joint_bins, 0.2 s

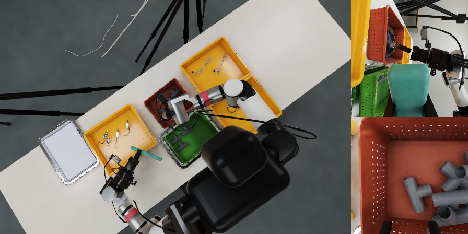R joints -88 -29 76 -81 -59 66 -17, 401 27 115, 22 12 -97, 11 -99 -10, 37. L joints -5 45 14 -80 129 78 105, 299 278 198, 56 -81 -17, 9 -15 98, 28. Camera 244 81 1271, 9 -6 -99, -58 -81 0

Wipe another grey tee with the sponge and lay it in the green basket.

129 143 136 173 115 102 52 222 128 128 128 128 128 128 128 0
